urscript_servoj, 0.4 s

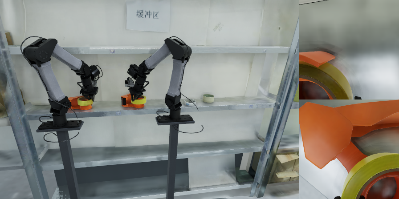R joints 45 81 45 -27 3 4, 225 -86 63, 33 28 -90, 65 -76 1, 19. L joints -33 75 40 -33 -12 -21, 255 195 61, 42 -2 -91, -15 -99 -5, 15. Camera -841 -55 435, 94 -12 -33, -13 -99 0
servoj([0.7915, 1.4145, 0.7773, -0.4726, 0.0591, 0.0679]) # right
rq_move(204) # right
servoj([-0.5690, 1.3133, 0.7032, -0.5697, -0.2034, -0.3704]) # left
rq_move(213) # left

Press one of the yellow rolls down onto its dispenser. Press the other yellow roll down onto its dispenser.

servoj([0.7898, 1.4204, 0.7948, -0.5002, 0.0357, 0.0675]) # right
rq_move(255) # right
servoj([-0.5629, 1.3156, 0.7277, -0.5955, -0.1477, -0.3640]) # left
rq_move(255) # left
